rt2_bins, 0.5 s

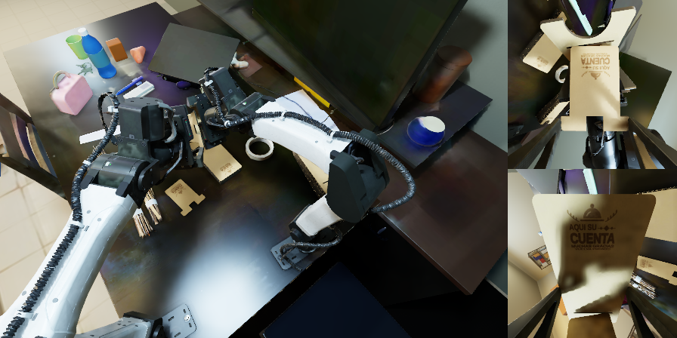R 385 -107 223, 70 32 -64, -69 7 -72, 89. L 297 -72 300, 54 -66 -53, 60 -14 79, 88. Camera -111 23 767, 45 -29 -85, -53 -85 1

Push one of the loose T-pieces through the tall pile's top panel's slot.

0 129 128 128 126 128 125 44 128 129 127 128 128 128 45
